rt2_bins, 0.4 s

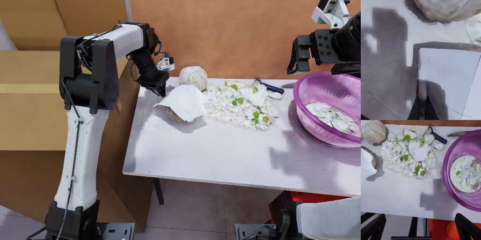R 280 -275 303, 44 0 -90, 1 -100 0, 95. L 468 84 59, 0 -31 -95, -52 -81 26, 8. Camera -76 7 555, 65 1 -76, 1 -100 -1

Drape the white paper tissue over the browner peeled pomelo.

0 128 128 128 128 128 128 0 128 128 127 127 129 127 255
